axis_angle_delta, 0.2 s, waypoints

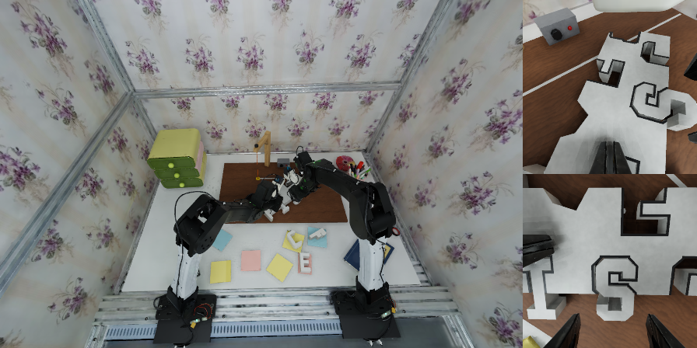R 412 -127 70, 20 16 -97, 61 -79 -1, 57. L 424 -39 54, 65 -49 -57, -60 -80 0, 6. Camera -124 35 866, 64 0 -77, -2 -100 -2

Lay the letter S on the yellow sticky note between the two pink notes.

right position: 0.1 -0.1 -1.6; rotation: -0.74 0.26 -0.62 0.8; gripper: 5.8
left position: 0.0 0.0 0.0; gripper: 0.6
